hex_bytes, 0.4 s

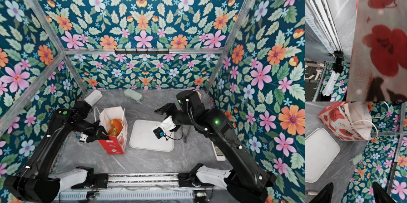R 32 497 313, -67 63 40, -43 -77 48, 62. L -239 637 278, 59 80 -3, -6 8 99, 10. Camera 884, 0 77 63, 100 0 0

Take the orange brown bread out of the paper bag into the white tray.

80080080080080080055B8037F88047F480D7FAE55
